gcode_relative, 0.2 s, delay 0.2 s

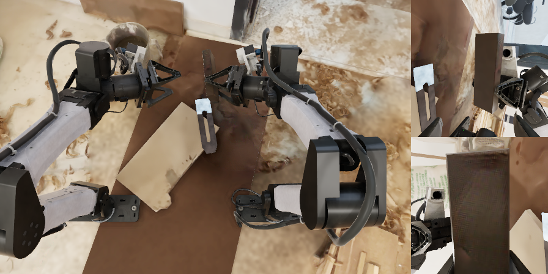R 297 -65 152, 27 90 -35, -4 -35 -94, 46. L 288 38 174, 31 -88 -36, 12 -34 93, 68. Camera -48 -40 780, 31 -1 -95, 0 -100 1

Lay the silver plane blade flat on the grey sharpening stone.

T1 G91 G1 X2.8 Y-15.8 Z-3.5 A-6.5 B-1.6 C1.8 S0.0
T2 G91 G1 X-7.2 Y-11.4 Z-6.8 A7.6 B0.7 C0.5 S67.8
